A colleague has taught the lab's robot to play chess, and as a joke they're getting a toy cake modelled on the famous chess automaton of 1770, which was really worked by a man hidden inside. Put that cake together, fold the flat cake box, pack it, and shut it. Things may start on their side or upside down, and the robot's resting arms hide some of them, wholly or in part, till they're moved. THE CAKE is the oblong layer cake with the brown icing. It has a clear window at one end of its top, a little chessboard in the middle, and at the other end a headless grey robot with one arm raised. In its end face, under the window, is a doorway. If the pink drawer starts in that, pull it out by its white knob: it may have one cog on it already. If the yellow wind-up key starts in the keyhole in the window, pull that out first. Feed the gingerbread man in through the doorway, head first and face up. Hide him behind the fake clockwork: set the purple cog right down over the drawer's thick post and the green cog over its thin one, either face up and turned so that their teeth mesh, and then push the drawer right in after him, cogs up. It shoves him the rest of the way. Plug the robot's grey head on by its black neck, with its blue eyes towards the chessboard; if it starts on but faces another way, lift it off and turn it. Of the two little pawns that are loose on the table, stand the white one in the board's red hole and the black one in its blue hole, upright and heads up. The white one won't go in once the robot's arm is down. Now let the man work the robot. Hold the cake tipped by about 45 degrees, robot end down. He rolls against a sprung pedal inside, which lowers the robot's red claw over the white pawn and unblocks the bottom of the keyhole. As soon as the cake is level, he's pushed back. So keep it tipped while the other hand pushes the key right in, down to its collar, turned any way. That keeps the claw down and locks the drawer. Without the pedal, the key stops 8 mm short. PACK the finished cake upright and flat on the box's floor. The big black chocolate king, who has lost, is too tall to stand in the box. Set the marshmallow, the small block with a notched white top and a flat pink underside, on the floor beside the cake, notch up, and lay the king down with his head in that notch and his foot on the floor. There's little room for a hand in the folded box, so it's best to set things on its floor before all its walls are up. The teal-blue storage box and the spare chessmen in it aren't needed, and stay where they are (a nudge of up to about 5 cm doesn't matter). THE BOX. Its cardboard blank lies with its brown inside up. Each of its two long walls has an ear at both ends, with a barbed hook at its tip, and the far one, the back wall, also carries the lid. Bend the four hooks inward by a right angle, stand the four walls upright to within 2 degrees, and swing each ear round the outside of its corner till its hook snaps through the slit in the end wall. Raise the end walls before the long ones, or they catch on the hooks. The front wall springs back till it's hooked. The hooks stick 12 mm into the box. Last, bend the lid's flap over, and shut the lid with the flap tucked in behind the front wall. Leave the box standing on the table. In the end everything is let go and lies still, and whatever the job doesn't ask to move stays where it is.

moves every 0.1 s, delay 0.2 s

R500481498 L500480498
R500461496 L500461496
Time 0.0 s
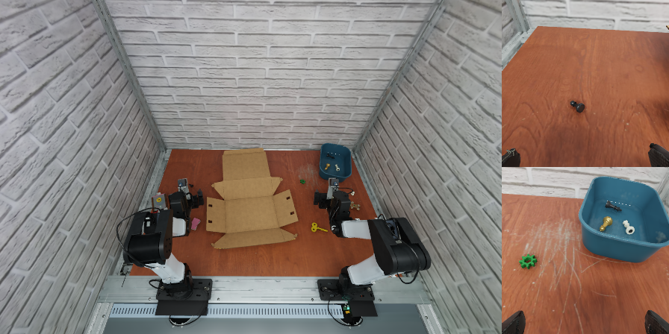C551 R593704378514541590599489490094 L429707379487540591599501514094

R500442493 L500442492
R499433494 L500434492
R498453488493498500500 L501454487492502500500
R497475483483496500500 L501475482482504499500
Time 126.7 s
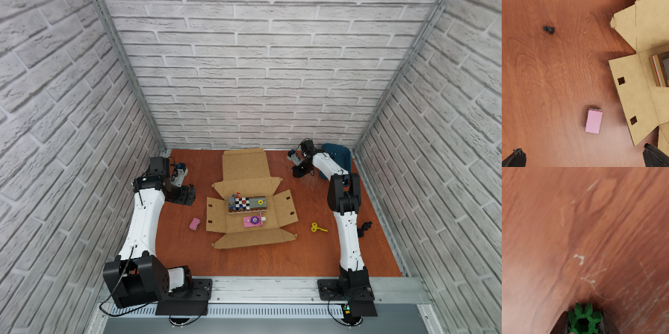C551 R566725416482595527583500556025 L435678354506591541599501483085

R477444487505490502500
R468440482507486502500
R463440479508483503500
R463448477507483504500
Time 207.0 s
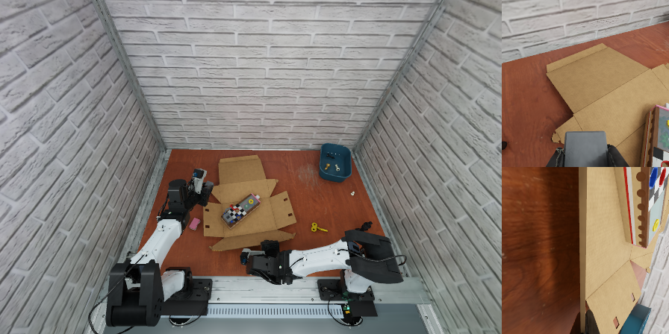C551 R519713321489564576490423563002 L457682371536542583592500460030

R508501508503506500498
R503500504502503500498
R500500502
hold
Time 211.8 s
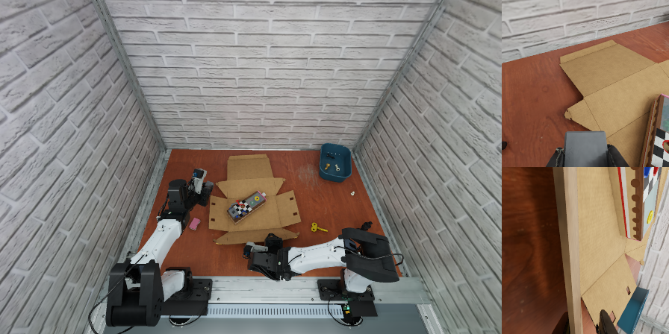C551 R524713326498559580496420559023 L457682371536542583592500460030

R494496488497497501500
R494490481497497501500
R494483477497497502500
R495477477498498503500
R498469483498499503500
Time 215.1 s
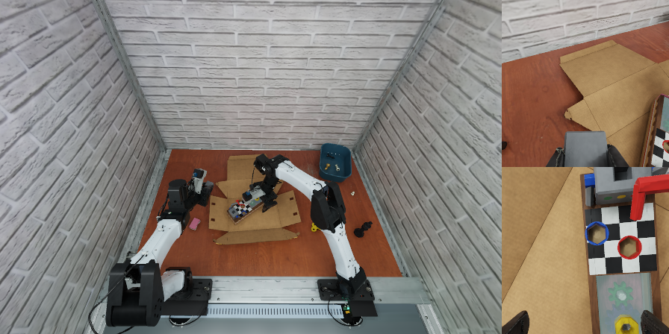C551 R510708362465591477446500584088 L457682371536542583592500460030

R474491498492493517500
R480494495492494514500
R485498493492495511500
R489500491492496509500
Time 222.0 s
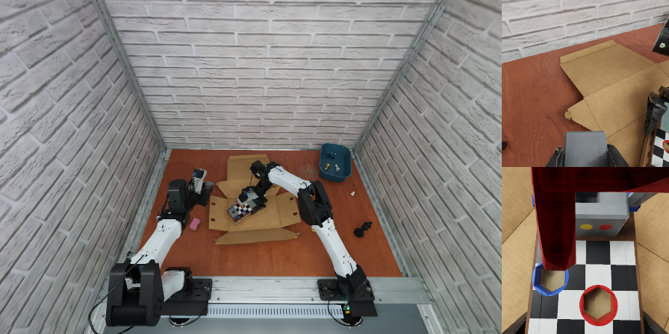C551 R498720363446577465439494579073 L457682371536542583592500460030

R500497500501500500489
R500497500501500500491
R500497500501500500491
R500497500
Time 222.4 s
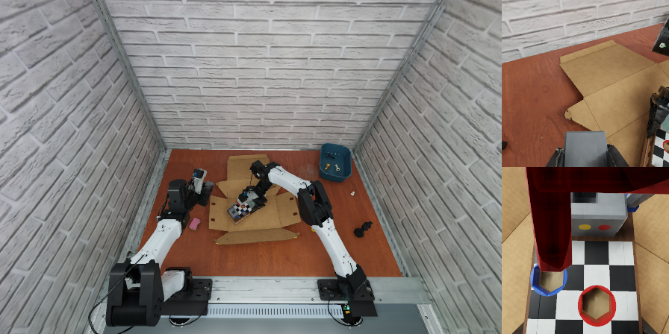C551 R497720363446577465439493579068 L457682371536542583592500460030

R500497500
R500497500
R500498500
R500498500
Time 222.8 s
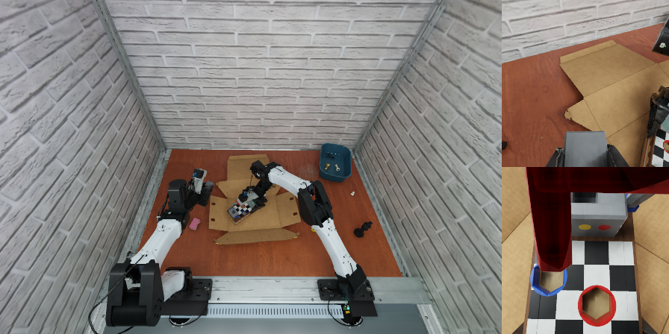C551 R497720363446577465439493579068 L457682371536542583592500460030

R500498500
R500498500
R500497500
R500497500
R500498500
R500498500
R500497500
R500498500
R500498500
R500497500
R500497500
R500498500
R500498500
R500498500
R500498500
R500498500
R500498500
R500498500
R500498500
R500498500
R500489500
R500481500
R500473500
R500465501
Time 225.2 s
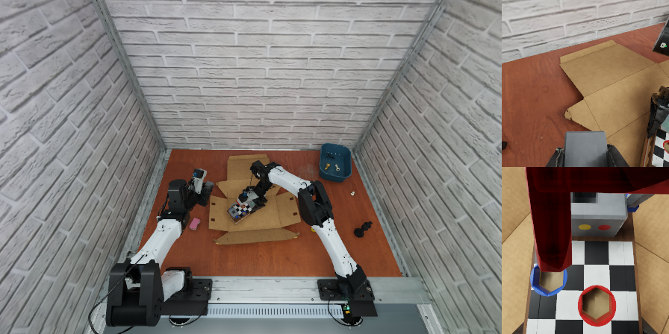C551 R498720363446577465440494579068 L457682371536542583592500460030

R498459503501501503490
R497456504500501505490
R497462506500509506490
R498467508499517506490
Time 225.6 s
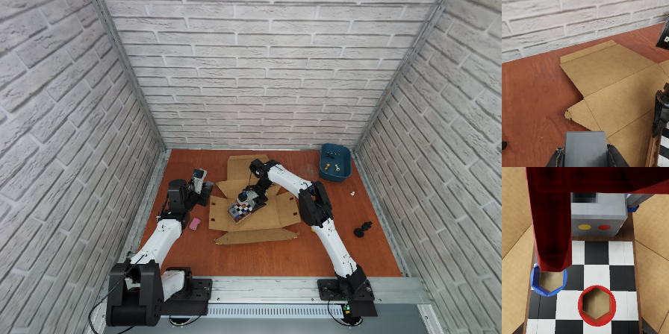C551 R499717362451580465439497579068 L457682371536542583592500460030

R499475510498524506490
R497479516500527506490
R495481524502529507490
R494482527502530508490
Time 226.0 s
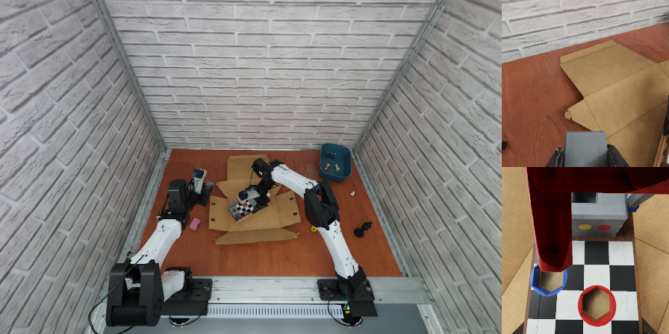C551 R501713360449580469450501587068 L457682371536542583592500460030

R493482529503531508490
R492480530504531509490
R490482530505523509490
R488482529506515510490
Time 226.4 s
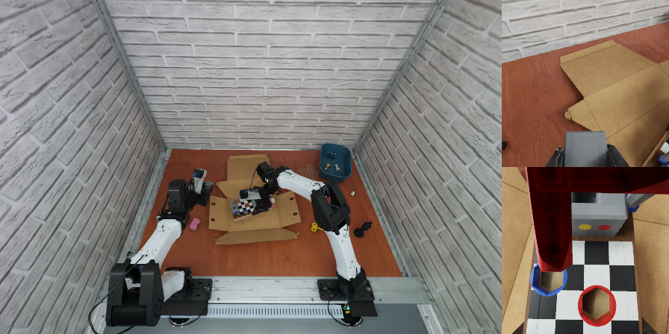C551 R503715360445582481475506597068 L457682371536542583592500460030

R487484528507509511490
R489487523507505510490
R491489520506504509490
R491489520506503509490
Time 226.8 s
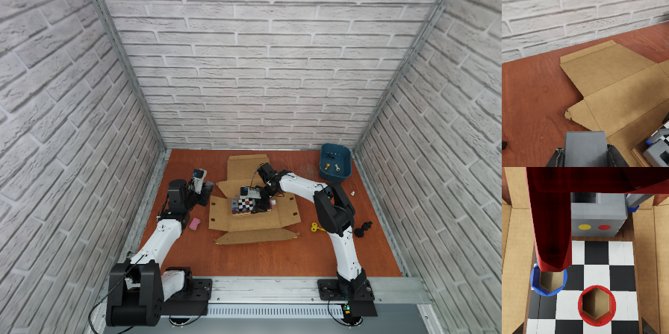C551 R503716363443582490490506599068 L457682371536542583592500460030

R490487520506502509490
R490486519506502509490
R491486519506501509490
R491486518506501509490
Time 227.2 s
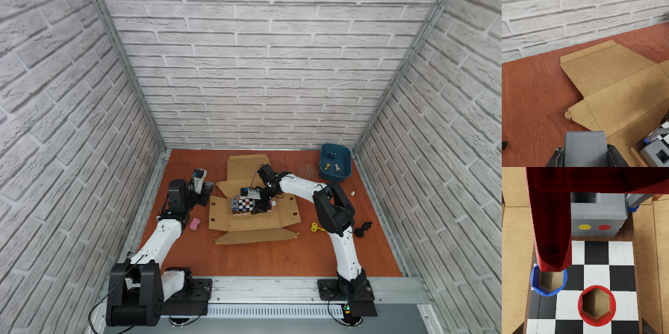C551 R503717363443582491492505600068 L457682371536542583592500460030

R491486518505501509490
R491486517505501509490
R491485517505501509490
R491485517505501509490
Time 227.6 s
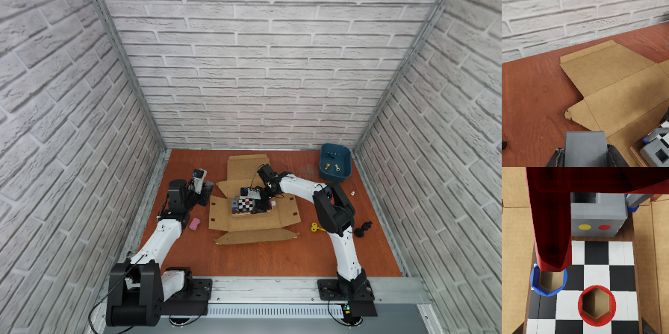C551 R503717363443582491492505600068 L457682371536542583592500460030

R491485517505501509490
R491485517505501509490
R491485517505501509490
R491486515505500508490
R492487512504500507490
R493489508503500506490
R493490506502499505490
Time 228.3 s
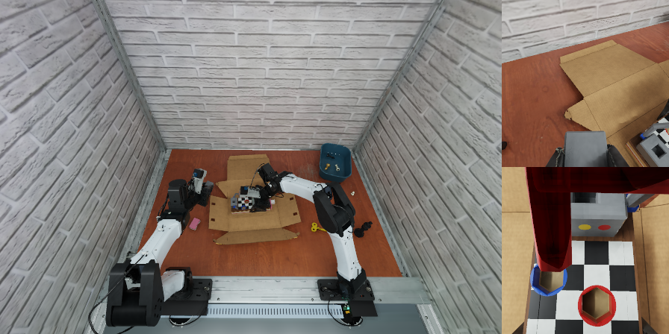C551 R502717365440580494493502600068 L457682371536542583592500460030

R494490504502499504490
R494491504501499504490
R494491504501499504490
R493494506502499506490
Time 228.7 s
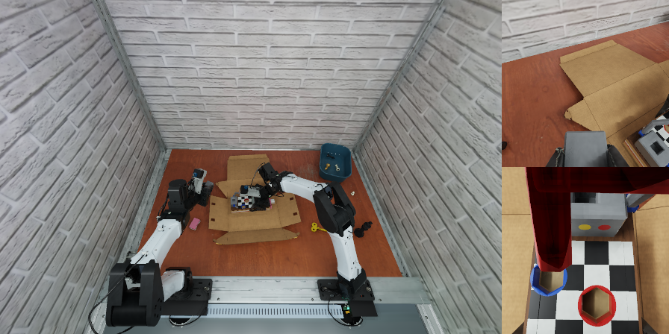C551 R501716366439579495493501600068 L457682371536542583592500460030

R493497507503498507490
R492499508503498508490
R494503506502498507490
R495507504501498505490
R496510502500498504490
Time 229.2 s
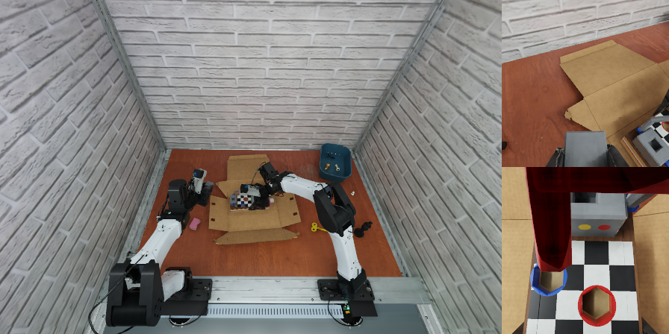C551 R501715367437577496493499600068 L457682371536542583592500460030

R496512502500498503490
R497512501
R497512501
R498512500
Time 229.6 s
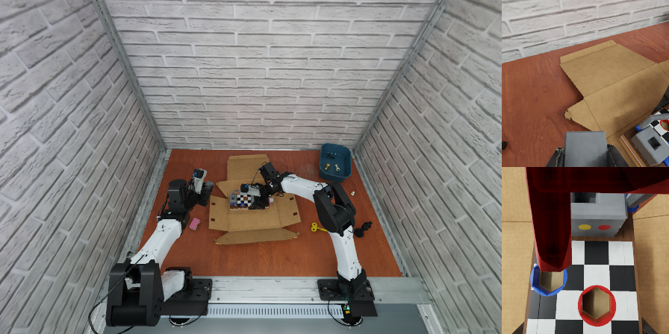C551 R500716368435576497493497600068 L457682371536542583592500460030

R498512500
R498512500
R498511500
R498511500
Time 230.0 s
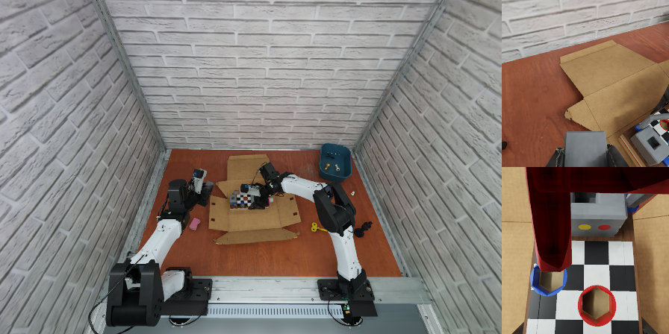C551 R500716368435576498493497600068 L457682371536542583592500460030

R498511500
R498511500
R498511500
R498510500
R499507500
R499502500
R499499500
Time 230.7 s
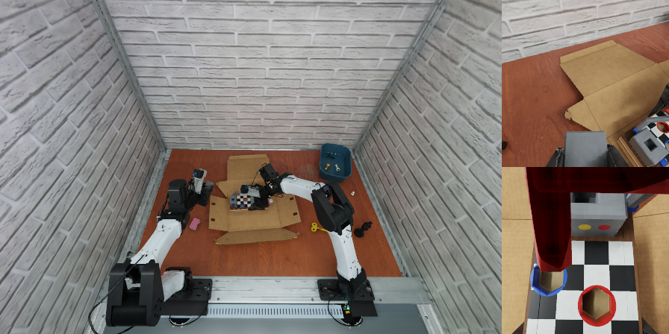C551 R500718368434575496492499600068 L457682371536542583592500460030

R500501500
R501503499500500499490
R502505498
R502506498499500498490
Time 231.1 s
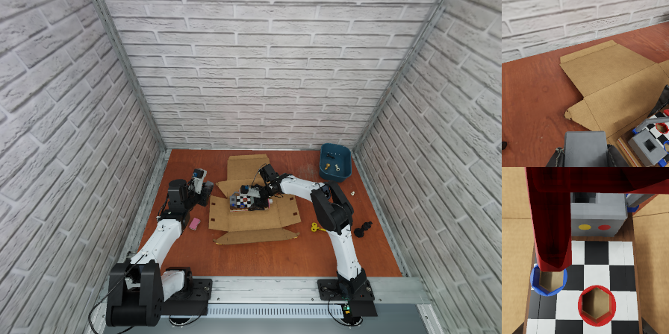C551 R500719368434575496492498600068 L457682371536542583592500460030

R503508497
R504509497499501497490
R503508498499501497490
R503506499
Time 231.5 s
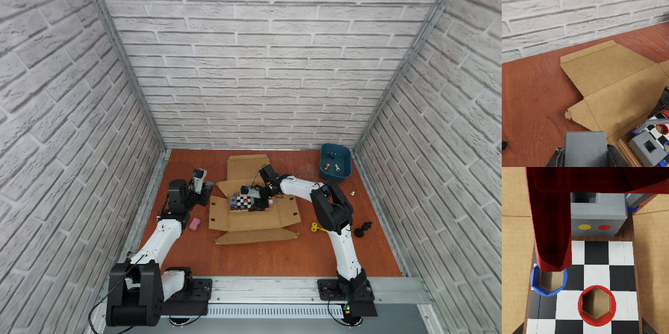C551 R500720368434575495492499600068 L457682371536542583592500460030

R503506499
R503506499
R503506499
R503506499
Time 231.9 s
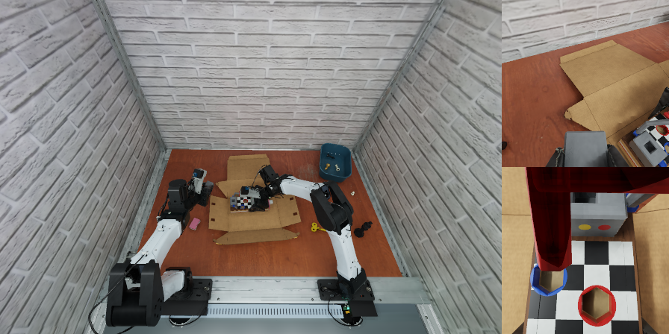C551 R500720368434575495492499600068 L457682371536542583592500460030

R503506499
R503506499
R503506499
R503505500
R503505500
R503506500
R503505500
R503506500
R503505500
R503505500
R503505500
R503505500
R503505500
R503505499
R503505499
R502505499
R502504499
R502504498
R502504498
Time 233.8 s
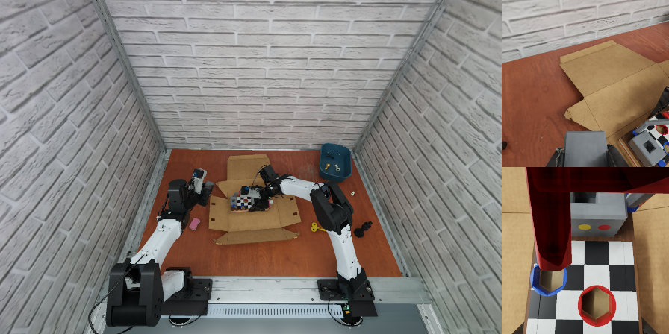C551 R500720368435576496492498600068 L457682371536542583592500460030

R502504498499500499518
R502504498499500499518
R502503498499500499513
R502504496
R503505496498500498500
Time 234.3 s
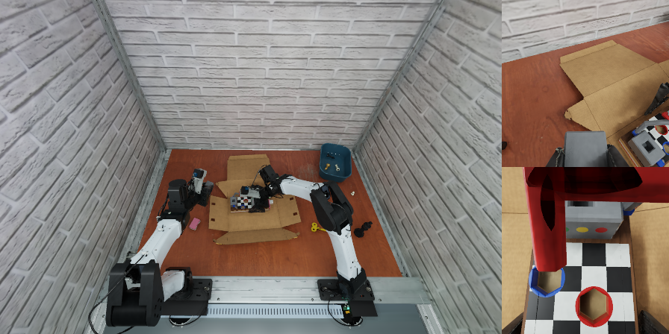C551 R500720369435576497492497600084 L457682371536542583592500460030

R503505495497500498500
R504505495497500498500
R504505495497500498500
R503505495497500498500
R503505495497500498500
R503505495497500498500
R503505495497500498500
R503505495497500498500
R503505495497500498500
R503505496497500498500
R503504496
R502503497
